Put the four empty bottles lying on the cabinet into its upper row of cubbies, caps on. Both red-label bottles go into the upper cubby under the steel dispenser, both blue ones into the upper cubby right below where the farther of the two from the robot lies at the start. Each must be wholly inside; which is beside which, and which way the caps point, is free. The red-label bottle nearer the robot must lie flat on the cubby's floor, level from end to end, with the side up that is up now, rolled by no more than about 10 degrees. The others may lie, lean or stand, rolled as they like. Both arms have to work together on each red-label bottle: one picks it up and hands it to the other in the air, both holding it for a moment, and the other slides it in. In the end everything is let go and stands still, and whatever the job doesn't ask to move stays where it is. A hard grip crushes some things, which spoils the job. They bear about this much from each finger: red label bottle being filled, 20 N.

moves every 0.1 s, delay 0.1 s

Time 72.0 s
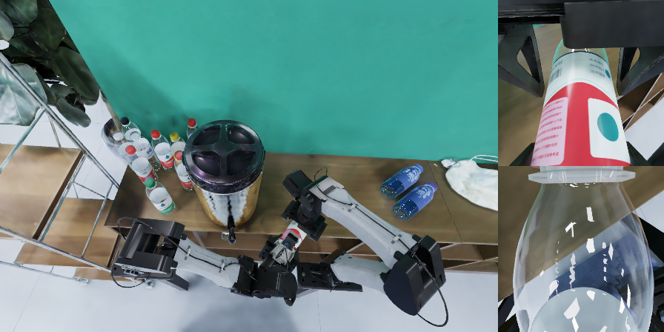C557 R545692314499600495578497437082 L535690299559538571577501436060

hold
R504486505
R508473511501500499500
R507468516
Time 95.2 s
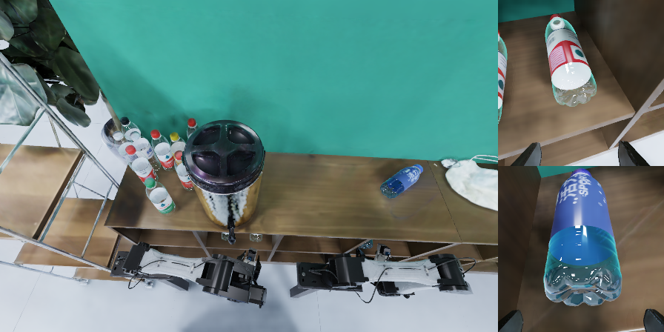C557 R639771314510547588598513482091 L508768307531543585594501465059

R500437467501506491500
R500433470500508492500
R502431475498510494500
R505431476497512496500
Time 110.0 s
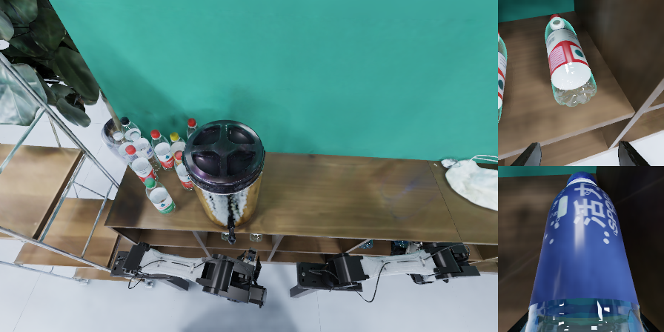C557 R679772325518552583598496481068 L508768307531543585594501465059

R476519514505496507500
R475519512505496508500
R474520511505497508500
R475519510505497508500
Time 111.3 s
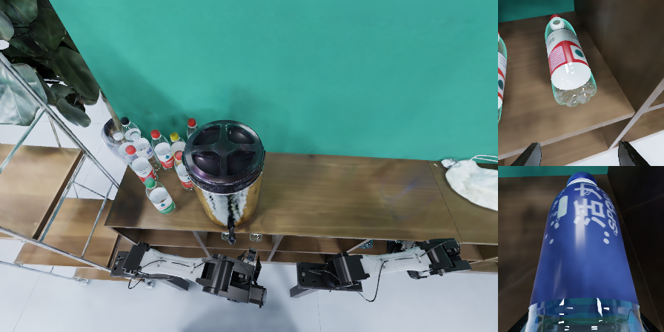C557 R676777331513550585599499485068 L508768307531543585594501465059

R489503501502499503500
R495500500
R498500500
hold
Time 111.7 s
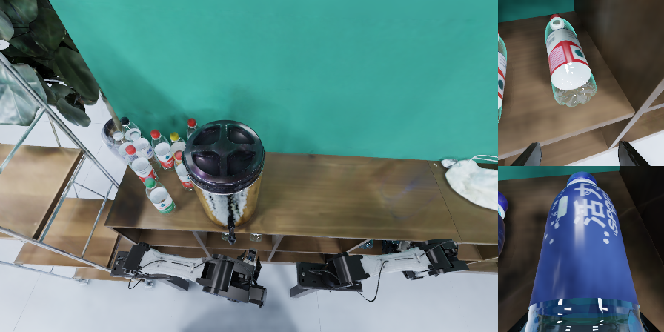C557 R673778332510549586599503486068 L508768307531543585594501465059

hold
hold
hold
R500500499500500500524
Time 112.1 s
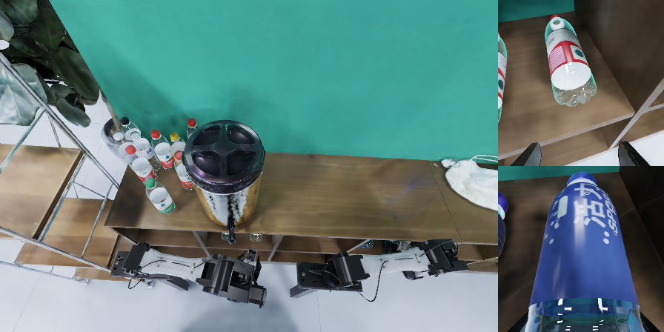C557 R673778332511549587599502486068 L508768307531543585594501465059

R500500499500500500524
R500500499499500500513
R501501499
hold
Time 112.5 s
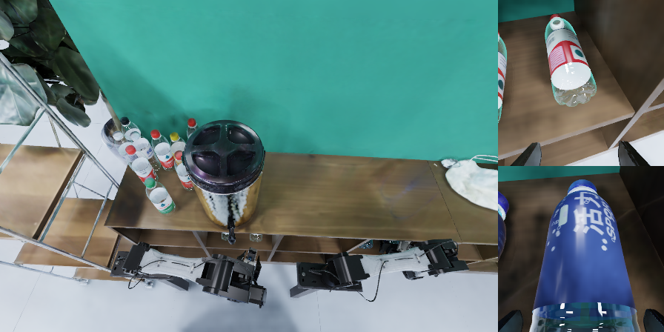C557 R673777332510549587599503487091 L508768307531543585594501465059

hold
R502498486
R503495473
R506490463500500496500
R512483458501500493500
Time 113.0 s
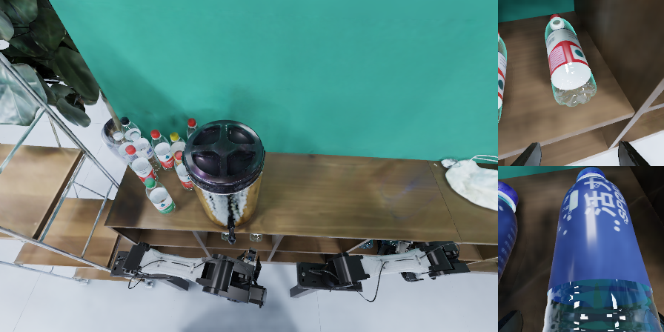C557 R669779326507551586598511486091 L508768307531543585594501465059

R514475460501499490500
R517469464501498488500
R521459465500499486500
R521453463498502486500
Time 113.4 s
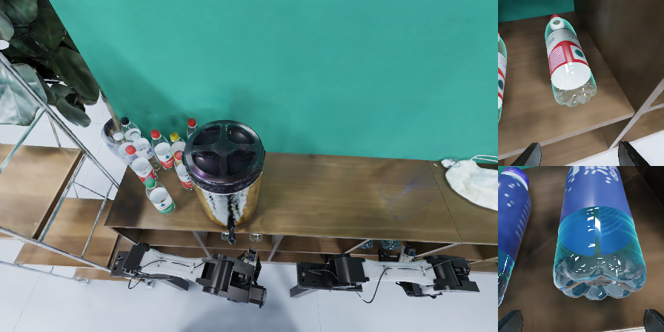C557 R667777313507551586598513484091 L508768307531543585594501465059

R518446463495507488500
R513442463493511492500
R513458474494508494500
R514474484495505496500
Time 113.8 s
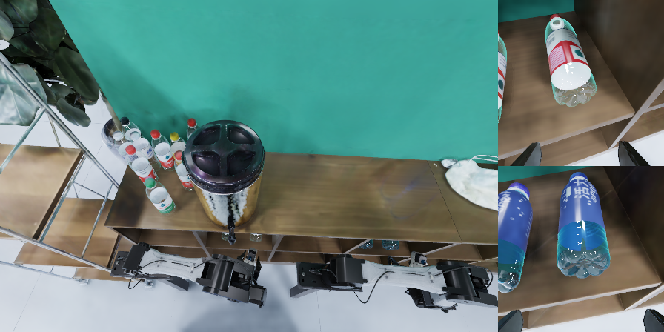C557 R669762303518553583597505476091 L508768306531543585594501465059

R511489492497503497500
R507493495497502499500
R509491495498502498500
R510490495498501497500
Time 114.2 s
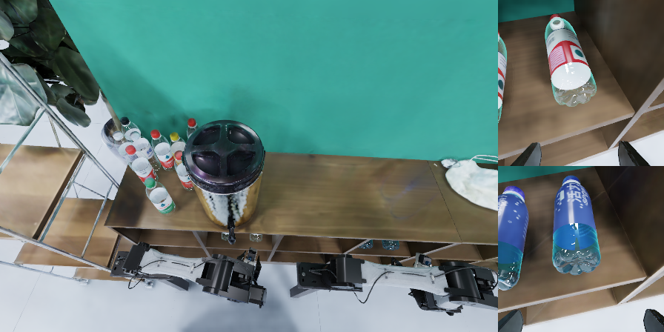C557 R669761302519554582597505474091 L508768306531543585594501465059

R509490496498501497500
R508492496
R504496497
R501499498
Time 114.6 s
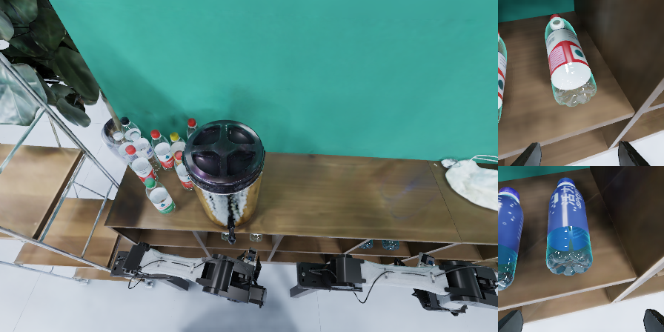C557 R672759302521555581596502474091 L508768306531543585594501465059

hold
hold
hold
hold
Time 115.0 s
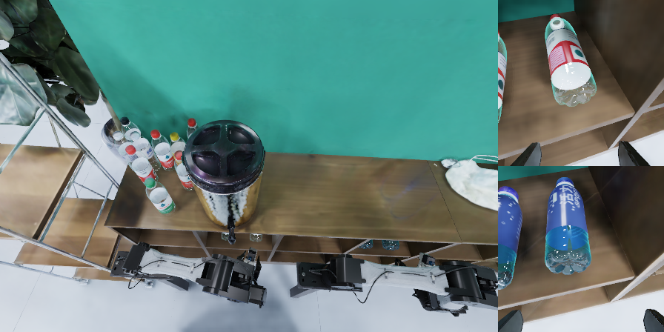C557 R672759301521555581596502473091 L508768306531543585594501465059

hold
hold
hold
hold
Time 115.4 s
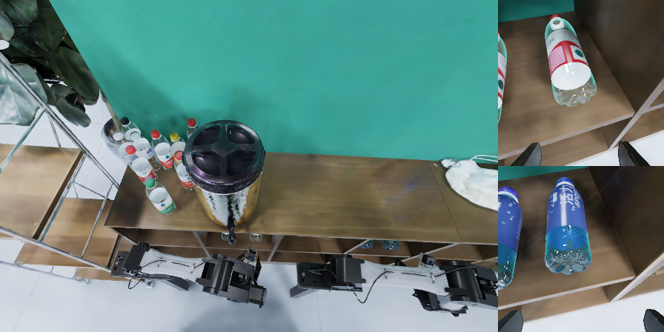C557 R672759301521555581596502473091 L508768306531543585594501465059

hold
hold
hold
hold
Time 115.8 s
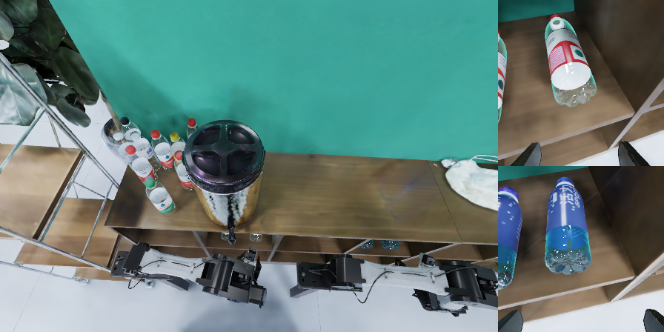C557 R672759301521555581596502473091 L508768306531543585594501465059

hold
hold
hold
hold
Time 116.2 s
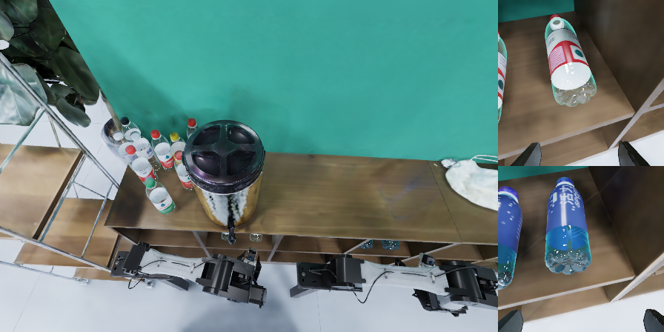C557 R672759301521555581596502473091 L508768306531543585594501465059

done
